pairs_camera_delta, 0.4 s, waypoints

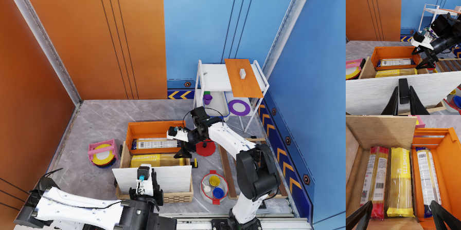R 14 145 851, -71 46 53, -2 -77 64, 94. L -72 210 642, 10 -52 85, 99 2 -11, 16. Camera 891, -1 -65 -76

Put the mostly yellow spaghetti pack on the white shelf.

R: position x=-91 y=+60 z=+54 rotation rx=+4.1 ry=-2.3 rz=+0.7 grip=+1 | L: rotation rx=+0.0 ry=+0.1 rz=-0.1 grip=-5
